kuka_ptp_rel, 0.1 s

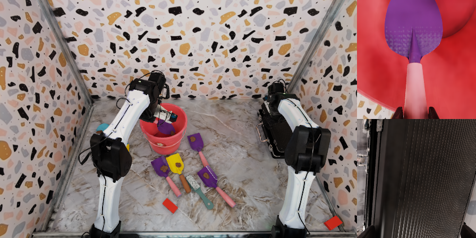R joints -5 130 114 -56 26 -24, 499 -433 116, 24 -47 -85, 16 -84 51, 84. L joints -20 126 131 -81 -13 88, 458 182 204, 34 12 -93, -91 29 -29, 21. Camera -132 58 876, 65 0 -76, 0 -100 0

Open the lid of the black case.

R: PTP_REL {A1 1.18, A2 -0.52, A3 -1.24, A4 0.74, A5 2.07, A6 1.89}
R: GRIP(83.5)
L: PTP_REL {A1 -0.72, A2 0.20, A3 -0.06, A4 0.46, A5 -2.39, A6 0.61}
L: GRIP(0.0)
